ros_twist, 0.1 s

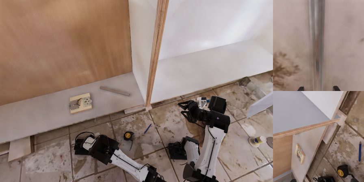R 166 -241 292, 56 56 -61, -43 -43 -79, 60. L -173 -57 32, 0 1 -100, -96 26 0, 33. Camera -184 4 992, 54 1 -84, 4 -100 1

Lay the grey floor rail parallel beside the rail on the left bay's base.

right_twist: {linear: {x: 0.000, y: 0.000, z: 0.000}, angular: {x: 0.00, y: 0.00, z: 0.00}}
right_gripper: {position: 0.060}
left_twist: {linear: {x: 0.002, y: 0.001, z: -0.025}, angular: {x: 0.01, y: -0.02, z: 0.00}}
left_gripper: {position: 0.034}
